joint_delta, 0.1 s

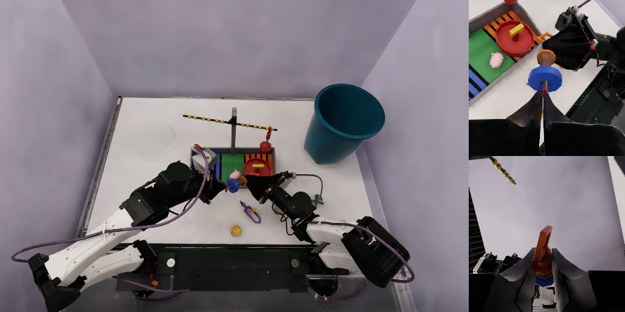R joints 38 75 10 68 -7 112, 240 -47 205, 70 71 6, -22 30 -93, 15. L joints -50 56 55 -22 6 -18, 193 39 265, 53 -75 -40, -69 -65 32, 0. Camera -116 20 987, 49 -2 -87, 0 -100 2

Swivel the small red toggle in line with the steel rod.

R500500500500500500485 L502497500505505500500
